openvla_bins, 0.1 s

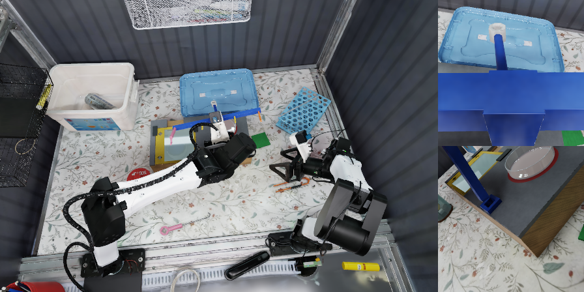R 200 47 871, -83 -16 53, 54 -42 73, 93. L 12 -39 833, 0 -54 84, 97 -19 -13, 14. Camera 923, -2 -46 -89

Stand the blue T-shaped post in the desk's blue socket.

128 128 128 128 128 128 255 127 130 131 127 127 129 2
